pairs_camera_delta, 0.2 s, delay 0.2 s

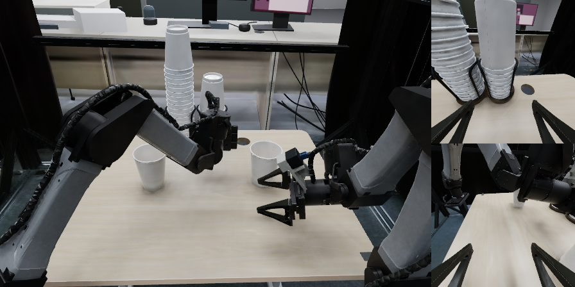R 108 117 669, -97 8 22, 14 -55 83, 93. L -4 -42 879, 4 -35 93, 100 3 -3, 92. Camera 553, 2 -84 -54

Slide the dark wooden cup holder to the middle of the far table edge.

R: position x=+0 y=+0 z=+0 rotation rx=+0.1 ry=-0.1 rz=+0.0 grip=+1 | L: position x=-1 y=-6 z=-6 rotation rx=+0.3 ry=+0.0 rz=+0.2 grip=+1
